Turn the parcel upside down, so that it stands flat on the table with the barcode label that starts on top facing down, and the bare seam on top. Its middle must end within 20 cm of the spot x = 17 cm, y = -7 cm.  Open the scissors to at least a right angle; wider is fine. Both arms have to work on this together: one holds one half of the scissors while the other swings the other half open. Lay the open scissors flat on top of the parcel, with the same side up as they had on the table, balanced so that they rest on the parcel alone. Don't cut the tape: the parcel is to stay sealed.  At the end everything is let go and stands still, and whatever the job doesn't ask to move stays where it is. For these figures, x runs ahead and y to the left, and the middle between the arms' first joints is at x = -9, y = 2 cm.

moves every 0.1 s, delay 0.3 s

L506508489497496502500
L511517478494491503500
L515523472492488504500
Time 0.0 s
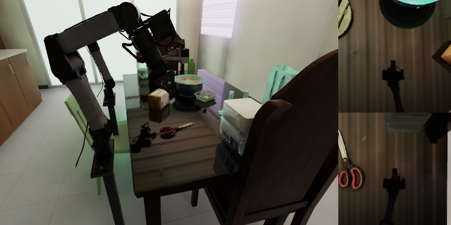C529 R500558393544589510523500403092 L456555563548587510523498403092

L517525473491483505500
L519522475491480504500
L520522476492480503500
L520523475492479503500
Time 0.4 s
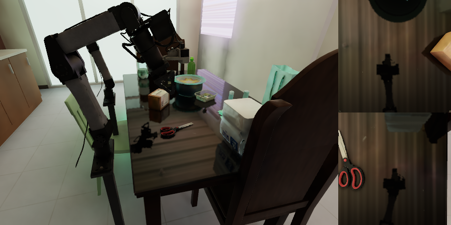C529 R500558393544589510523500403092 L458560555543590505526493404092

L520523474491479503500
L520521475492479503500
L520522473492479503500
L521523471492479503500
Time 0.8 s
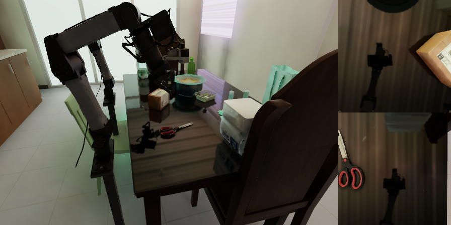C529 R500558393544589510523500403092 L463567545537593502540486409092

L519522472492480503500
L520523472491480504500
L520524471491480504500
L519524470491481504500
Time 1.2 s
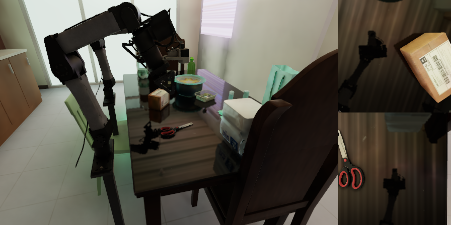C529 R500558393544589510523500403092 L469574535532595498554480418092

L519525467490481504500
L518525468490482504500
L517524469490483504500
L512519476492487503500
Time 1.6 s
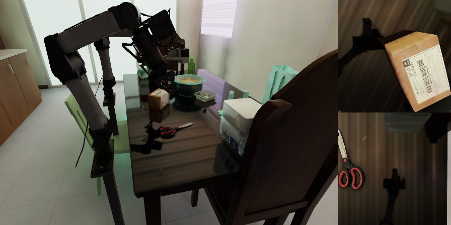C529 R500558393544589510523500403092 L474581526527596496568478430092

L510518481492489503500
L509517486493490503500
L508519487494491504500
L506519488494493504500
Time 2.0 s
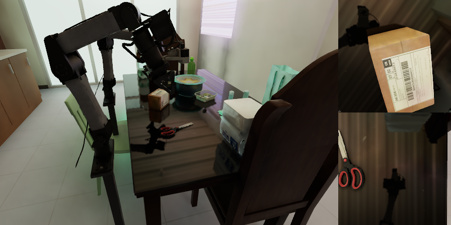C529 R500558393544589510523500403092 L479587518525597492578475442092

L504517489495494503500
L503514489496495503500
L504513490496496503500
L504514490496497503500
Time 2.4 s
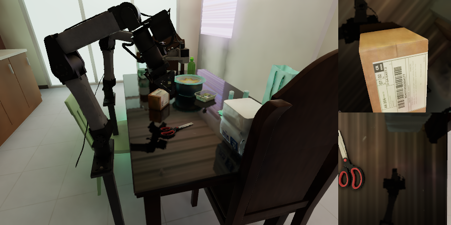C529 R500558393544589510523500403092 L481591516524597490583474450092

L503514490496497503500
L501511492497497502500
L500510493498498502500
L499508494498499502500
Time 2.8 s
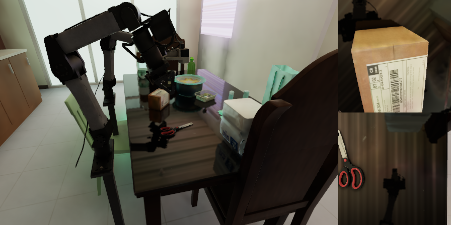C529 R500558393544589510523500403092 L483594515523596488585474454092

L498507494
L498507494499500503500
L497508495499500503500
L497507496
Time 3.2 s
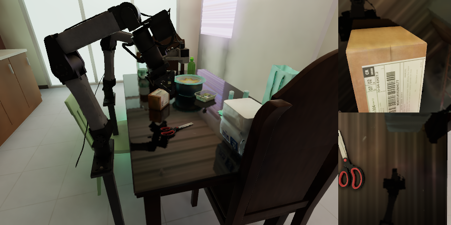C529 R500558393544589510523500403092 L484595514524596487586473456092

L498504497
hold
hold
hold
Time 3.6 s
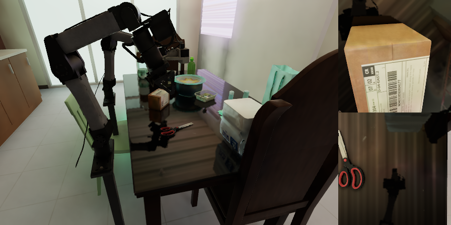C529 R500558393544589510523500403092 L483596513522597486586474456092

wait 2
L502503504493502503500
L503507507487505507500
L504511509481507510500
L505510513478509510500
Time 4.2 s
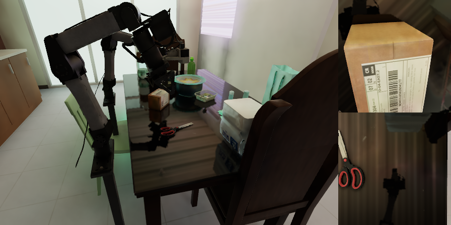C529 R500558393544589510523500403092 L483597512521597485586474457092

L502511506483508506500
L498513499489508503500
L499510494494506501500
L501510494497505500500
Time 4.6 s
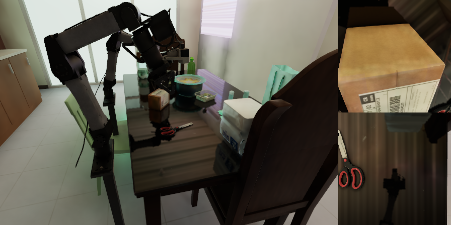C529 R500558393544589510523500403092 L486603516512594469588476459092

L507508494498504501500
L509505493499503501500
L509502494502503505500
L507498495504503508500
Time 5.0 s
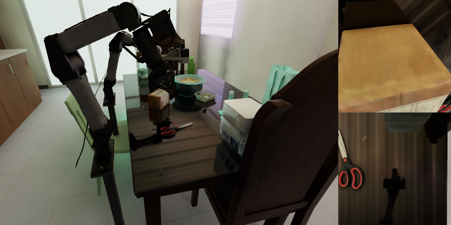C529 R500558393544589510523500403092 L486607516508593463588476459092

L503500498506502511500
L494506501508501514500
L488512504508501514500
L487515506507500512500
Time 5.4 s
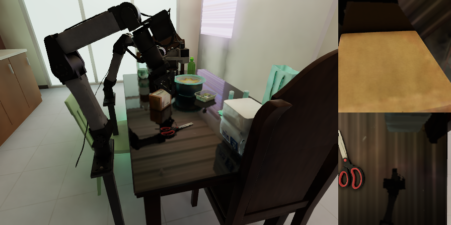C529 R500558393544589510523500403092 L491609514504593464588479457092

L487514506506500510500
L488512508506500509500
L488513508506500510500
L487514509507500510500
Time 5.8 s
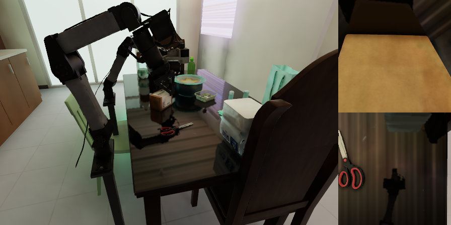C529 R500558393544589510523500403092 L491612512496594467588488455092

L486516509507500510500
L486516509507499510500
L486516510507499510500
L487514510507499510500
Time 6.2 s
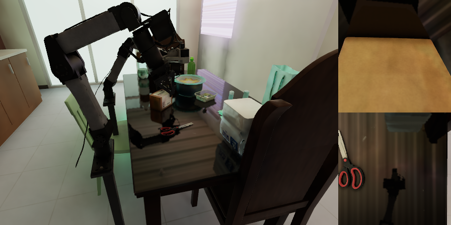C529 R500558393544589510523500403092 L491614512494594467588490454092

L487512510506499509500
L487509510506499508500
L487505510506499507500
L487503509505499507500
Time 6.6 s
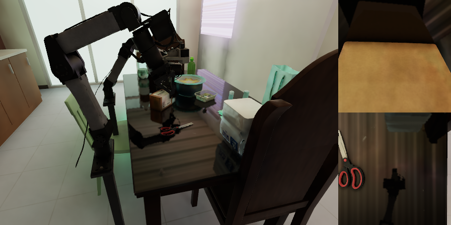C529 R500558393544589510523500403092 L491616512492594468588492454092

L487503509505500507500
L488502508504500506500
L489501506503500505500
L492500504502500504500
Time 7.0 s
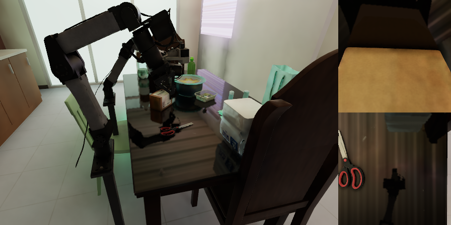C529 R500558393544589510523500403092 L491618513490595470589495454092

L495500502
L497500501
hold
hold
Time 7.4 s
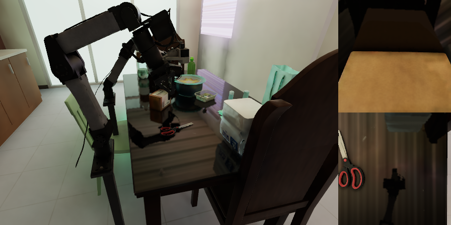C529 R500558393544589510523500403092 L488618514486595473589500454092

hold
hold
L502499499
L502499500
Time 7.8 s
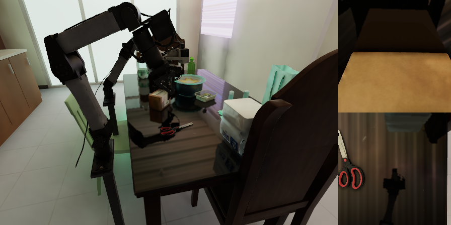C529 R500558393544589510523500403092 L487618514485595474589502454092

L502499499
hold
L502499499
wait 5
L501499500500500499481
L501500500500500499481
L501500500500500499489
L501500500500500499492
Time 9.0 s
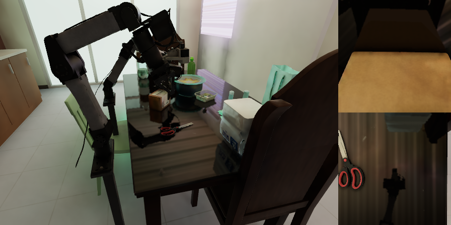C529 R500558393544589510523500403092 L488618514485595474589502454089

L501500500500500499493
L501500500500500499493
L501486500502503498490
L501472500505505497490
L500466501510510493504
L498464500513515491500
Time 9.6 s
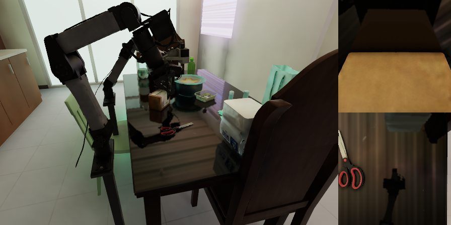C529 R500558393544589510523500403092 L488618514485595474589502454081

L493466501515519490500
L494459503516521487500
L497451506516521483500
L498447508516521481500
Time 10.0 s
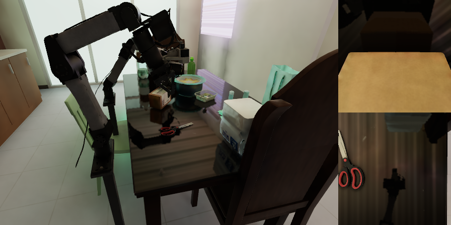C529 R500558393544589510523500403092 L489615515486598484585503448080

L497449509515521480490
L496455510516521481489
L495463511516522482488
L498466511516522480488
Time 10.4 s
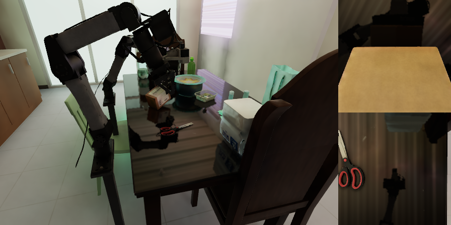C529 R500558393544589510523500403092 L488605514497600499575502433085

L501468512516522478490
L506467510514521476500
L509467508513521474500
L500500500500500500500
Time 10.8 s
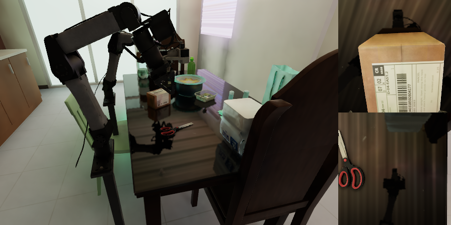C529 R500558393544589510523500403092 L483597516510599511561503420074

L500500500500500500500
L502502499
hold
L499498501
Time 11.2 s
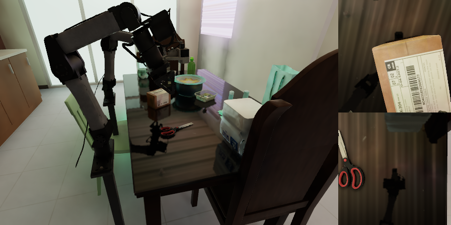C529 R500558393544589510523500403092 L482592518522596516550503413074

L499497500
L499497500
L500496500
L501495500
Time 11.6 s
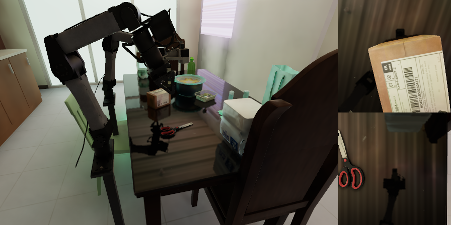C529 R500558393544589510523500403092 L482594517520597516550504414074

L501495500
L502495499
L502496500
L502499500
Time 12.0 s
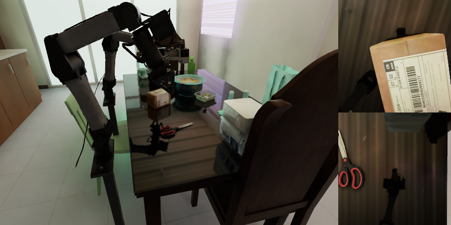C529 R500558393544589510523500403092 L481594518520597517550505414074

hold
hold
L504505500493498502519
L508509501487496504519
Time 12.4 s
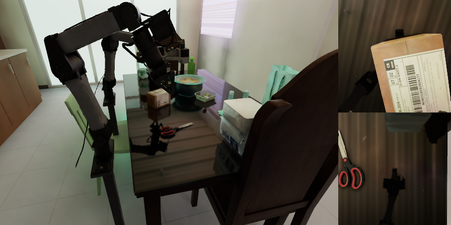C529 R500558393544589510523500403092 L481593518521596516550504414074

L511512502481494505510
L514515501478494505500
L516518496477496506500
L516521493476497507500
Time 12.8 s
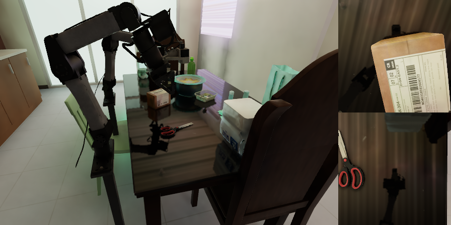C529 R500558393544589510523500403092 L481593519519598511553499415092

L517523492475498508500
L518521492475497507500
L516523490481499503500
L514526488487501501500
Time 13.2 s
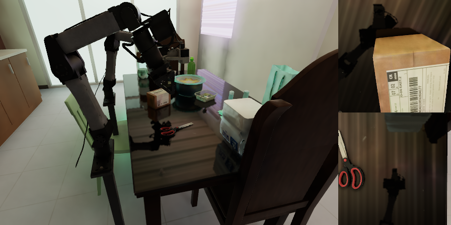C529 R500558393544589510523500403092 L483597522513599493561486422092

L513524486492503500500
L512524486495503501500
L513520485497503502500
L513518485498502503500
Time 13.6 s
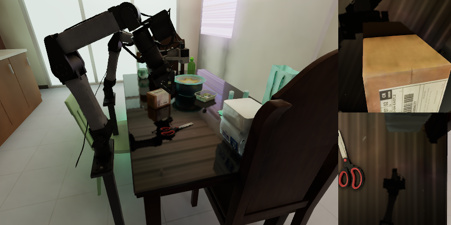C529 R500558393544589510523500403092 L486601522511597478565476428092

L511516485502502506500
L511512487506501508500
L507514492509500511500
L500519497512499514500
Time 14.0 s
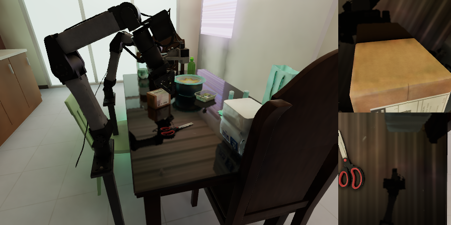C529 R500558393544589510523500403092 L489605520510597477565476427092

L494526500511499514500
L493529501509499512500
L492528502507499511500
L493525503506499510500
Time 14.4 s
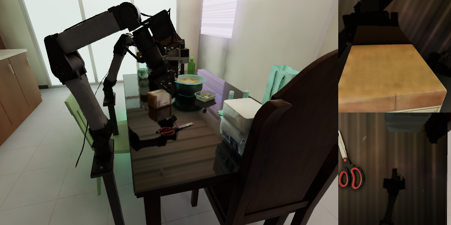C529 R500558393544589510523500403092 L493607517505598483564484425092

L493524502506499509500
L493523502506500509500
L493524502506500509500
L493525503506499509500
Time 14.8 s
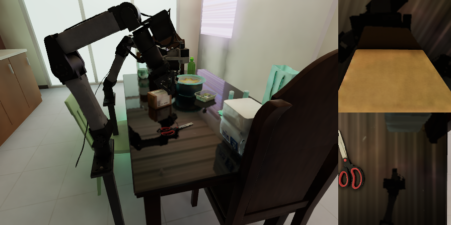C529 R500558393544589510523500403092 L492611517500599487565490425092

L494523503506499508500
L494520503506499508500
L494519503505499507500
L494518503505499507500
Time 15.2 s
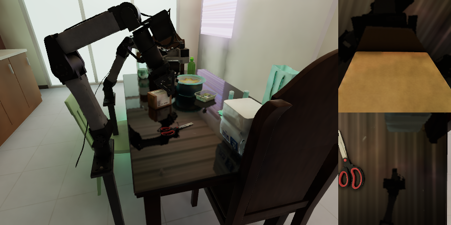C529 R500558393544589510523500403092 L492613517498599489565493424092

L494517503505499507500
L494517503504499507500
L495514503504500506500
L496507502502500504500
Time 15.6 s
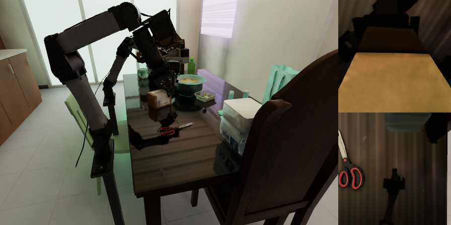C529 R500558393544589510523500403092 L492614517497599490565494425092

L497500501
L497497501
L498498500
L498498500
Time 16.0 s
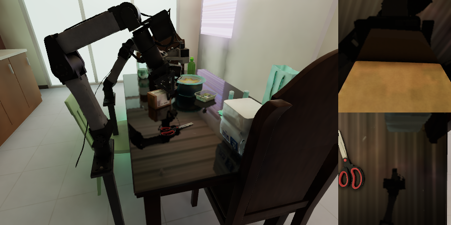C529 R500558393544589510523500403092 L491619518493600493566500425092

hold
hold
hold
L500499499500500500478
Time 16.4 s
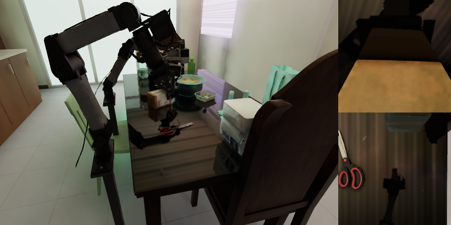C529 R500558393544589510523500403092 L490619518492599494566501425092

L500499499500500500478
L500500499499500500486
L500500499499500500490
L500500499499500500490
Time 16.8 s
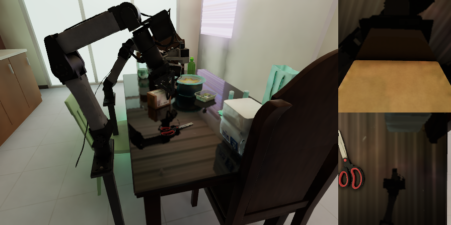C529 R500558393544589510523500403092 L490619518492599494566501425082

L500500499499500500490
L500486499502504497490
L500473499504507495490
L500465500507511490490
L503460501509514484490
L503455502511516479490
L503452505511516475490
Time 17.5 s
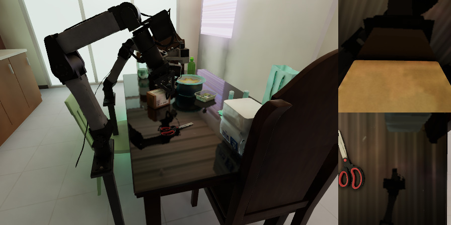C529 R500558393544589510523500403092 L489618518491600497564503424080

L507454505511516473490
L511456506510516471490
L513458505510516470490
L514458505510516469490
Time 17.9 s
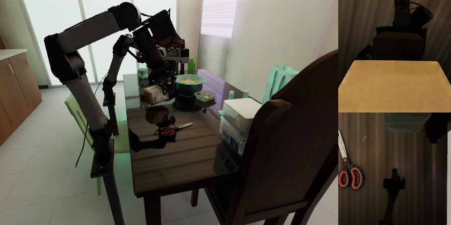C529 R500558393544589510523500403092 L486608518502600507554505416080

L515456504509516468490
L517455503508516467490
L518455503507516466490
L518456503506516465490
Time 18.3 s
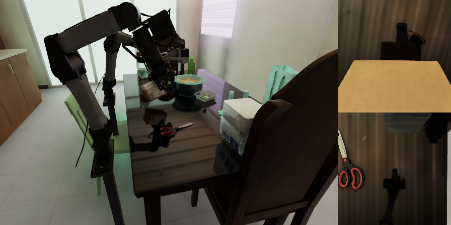C529 R500558393544589510523500403092 L483601519520597515541505409080

L519458502505516464490
L520457500504515463490
L521458499503515461490
L522458497502515460490
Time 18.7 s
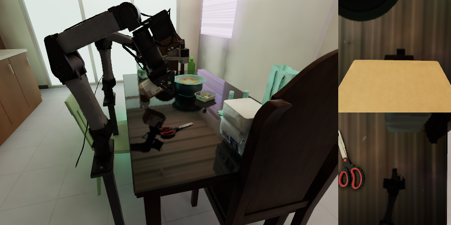C529 R500558393544589510523500403092 L480595521540590516528505404080

L522458497501515459490
L524456496500515458490
L525454495499515457490
L525452494497515457490
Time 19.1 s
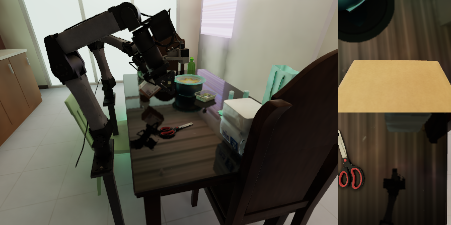C529 R500558393544589510523500403092 L477594522559580511514504401080

L524450493495516456490
L524448493493516455490
L523446492492516454490
L523443490492517453490
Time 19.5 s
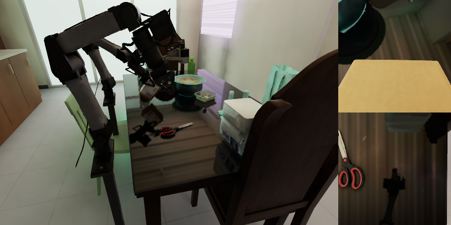C529 R500558393544589510523500403092 L476596522575567503500505400080

L522441489492514451490
L520438489492511448490
L519437489493508454490
L517439492494506460490
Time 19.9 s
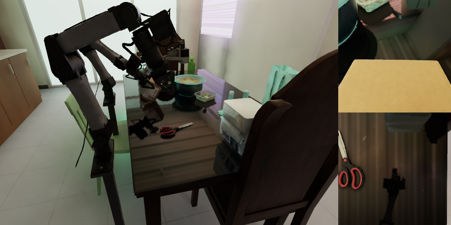C529 R500558393544589510523500403092 L477600524585552492490501401080

L513447496495504466490
L511457497496503470490
L509465498496502473490
L508469498497502475490
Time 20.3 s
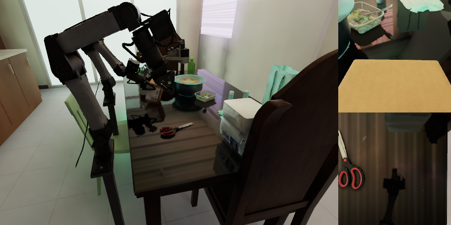C529 R500558393544589510523500403092 L479601522592535485484500401080

L504472499497502478490
L502475500498502481490
L501478500499502483490
L500481500499502485490
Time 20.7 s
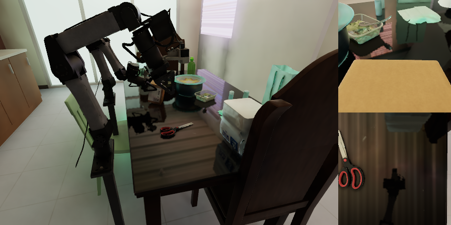C529 R500558393544589510523500403092 L482601521595526484483499401080

L499482501499501487490
L498484501500501488490
L498487501500501489490
L498489502500501490490
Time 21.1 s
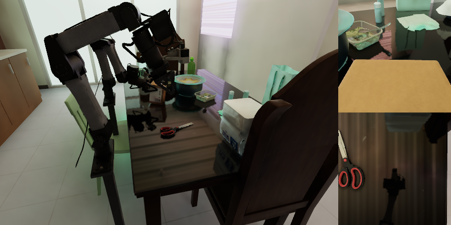C529 R500558393544589510523500403092 L483602521597520483483499401080

L497489502501501491490
L496489502501501492490
L496489502501501493490
L496488502501501493490
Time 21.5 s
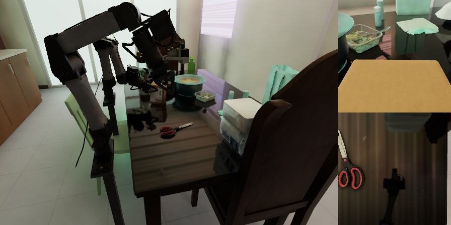C529 R500558393544589510523500403092 L483602520597517483483498401080

L496489502501501493490
L496489502501501493490
L496488502501501493490
L498488502501501494490
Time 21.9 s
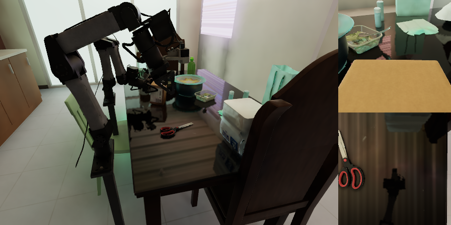C529 R500558393544589510523500403092 L483602520597516483483498401080

L500489501501501495490
L501489500500500495490
L501489500500500496490
L501489500499500496490
